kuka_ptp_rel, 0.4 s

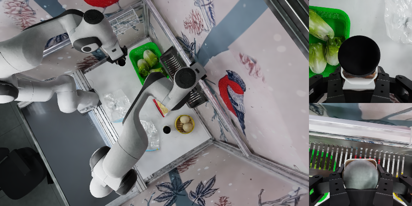R joints 34 19 -16 -75 1 113 -33, 687 -46 454, 33 5 -94, 14 -99 0, 46. L joints -21 -27 17 -127 3 101 39, 419 286 408, 0 -9 -100, -100 0 0, 41. Camera 430 -113 1177, 4 8 -100, 86 -51 0

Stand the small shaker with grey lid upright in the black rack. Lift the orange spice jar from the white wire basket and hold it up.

R: PTP_REL {A1 0.00, A2 -0.25, A3 0.38, A4 -5.30, A5 -0.30, A6 5.02, A7 0.37}
R: GRIP(5.7)
L: GRIP(0.8)
